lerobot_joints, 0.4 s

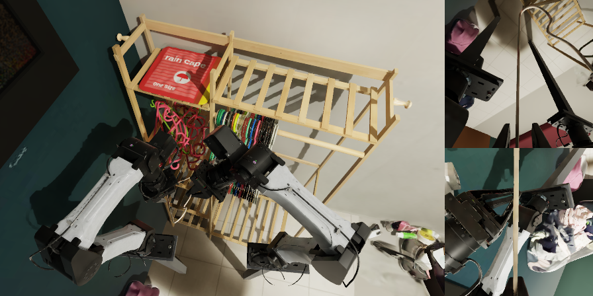R joints 51 74 82 -67 -36 87, 102 59 301, -19 70 -69, -48 -68 -55, 4. L joints -22 64 64 -91 11 -58, 123 146 191, -9 -16 -98, 59 -81 8, 23. Camera -121 -35 921, 51 3 -86, 8 -100 1
{"right_j1.pos": 51.3, "right_j2.pos": 73.6, "right_j3.pos": 82.1, "right_j4.pos": -67.0, "right_j5.pos": -35.9, "right_j6.pos": 86.5, "right_grip.pos": 4, "left_j1.pos": -22.3, "left_j2.pos": 64.3, "left_j3.pos": 64.3, "left_j4.pos": -91.4, "left_j5.pos": 10.6, "left_j6.pos": -58.1, "left_grip.pos": 24}

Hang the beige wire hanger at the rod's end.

{"right_j1.pos": 51.3, "right_j2.pos": 73.6, "right_j3.pos": 82.1, "right_j4.pos": -66.9, "right_j5.pos": -36.1, "right_j6.pos": 86.4, "right_grip.pos": 0, "left_j1.pos": -17.6, "left_j2.pos": 63.7, "left_j3.pos": 66.4, "left_j4.pos": -89.8, "left_j5.pos": 5.7, "left_j6.pos": -55.8, "left_grip.pos": 24}
